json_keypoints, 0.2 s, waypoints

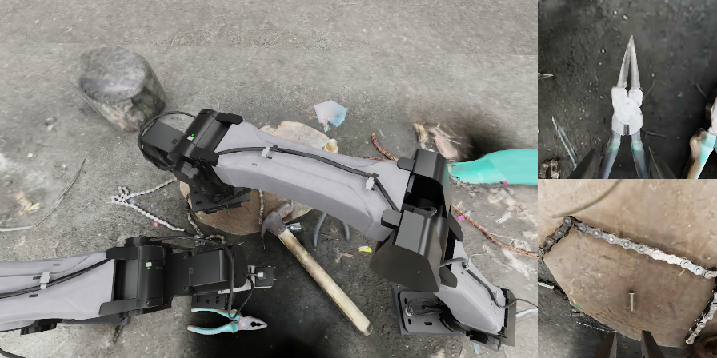R 201 90 313, 6 8 -99, 26 -96 -6, 21. L 52 64 266, 3 -34 -94, -100 -3 -2, 39. Camera 37 -12 808, 40 1 -92, 3 -100 0
{"right": {"points": [193.8, 80.0, 432.1, 195.4, 109.5, 314.0, 206.2, 70.3, 311.4]}, "left": {"points": [49.0, 104.6, 378.4, 23.0, 63.1, 265.0, 81.7, 65.0, 266.1]}}

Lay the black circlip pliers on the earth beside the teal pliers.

{"right": {"points": [196.6, 84.3, 410.1, 196.7, 109.0, 291.0, 207.2, 70.7, 289.7]}, "left": {"points": [49.5, 99.0, 361.3, 41.7, 64.9, 246.0, 61.7, 65.6, 246.2]}}
